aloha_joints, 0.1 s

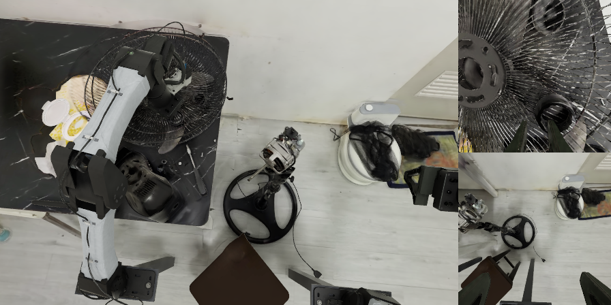R joints -12 77 98 -84 -7 -12, 277 -349 312, 47 3 -88, 3 -100 -2, 92. L joints -10 135 128 -79 2 20, 467 225 100, 6 -4 -100, -49 -87 1, 23. Camera 134 23 820, 30 3 -95, 9 -100 0
[-0.171, 2.360, 2.234, -1.378, 0.030, 0.343, 0.25, -0.215, 1.347, 1.706, -1.459, -0.125, -0.209, 1.00]

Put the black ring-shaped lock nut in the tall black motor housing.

[-0.172, 2.347, 2.194, -1.347, 0.031, 0.340, 0.24, -0.215, 1.347, 1.706, -1.459, -0.125, -0.209, 1.00]
